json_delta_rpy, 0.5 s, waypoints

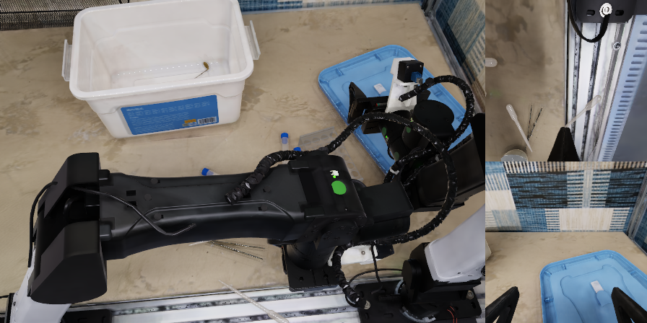R 368 -305 126, 99 4 -12, 3 -100 -3, 94. L 46 -104 107, 0 -1 -100, -100 0 0, 0. Camera -119 -1 714, 51 -5 -86, -9 -100 0

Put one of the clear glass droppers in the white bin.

{"right": {"position": {"x": 0.0, "y": 0.0, "z": 0.1}, "rotation": {"roll": 0.0, "pitch": -0.1, "yaw": 0.0}}, "left": {"position": {"x": -28.6, "y": 49.8, "z": -11.5}, "rotation": {"roll": 0.5, "pitch": -0.6, "yaw": -31.9}, "grip": 0.32}}
